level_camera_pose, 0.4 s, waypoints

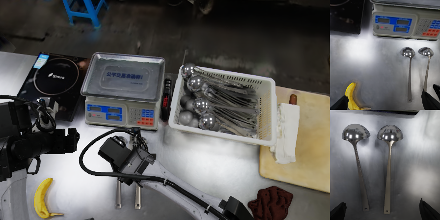R -111 741 168, -11 95 29, 99 11 3, 91. L -314 594 209, 1 89 46, 100 -1 0, 92. Camera 903, -1 89 45, 100 1 0
R472685292489595529599511503091 L421648302501589546600499500092

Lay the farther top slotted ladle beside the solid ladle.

done
